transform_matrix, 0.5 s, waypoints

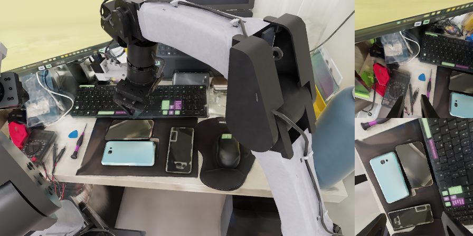R 299 149 151, 6 23 -97, 97 -25 0, 77. L 250 410 206, 61 15 -78, 26 -97 2, 24. Camera -85 -4 561, 63 10 -77, 10 -99 -5
right matrix: 0.246 0.967 0.061 0.299 0.939 -0.254 0.231 0.149 0.239 0.001 -0.971 0.151; gripper: 0.077
left matrix: 0.747 0.257 0.613 0.250 0.209 -0.966 0.150 0.410 0.631 0.017 -0.776 0.206; gripper: 0.024

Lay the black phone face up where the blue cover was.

done
